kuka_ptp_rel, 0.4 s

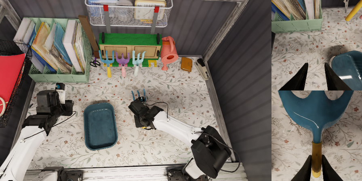R joints 42 98 61 -41 12 33, 272 -99 58, 28 0 -96, 15 -99 4, 23. L joints -1 70 47 -26 2 5, 339 289 149, 64 -6 -77, -9 -100 0, 44. Camera 12 -1 908, 46 -7 -89, -4 -100 5

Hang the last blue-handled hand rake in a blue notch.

R: PTP_REL {A1 -2.83, A2 -3.12, A3 -8.33, A4 20.73, A5 7.54, A6 -6.46}
R: GRIP(0.1)
L: GRIP(44.2)
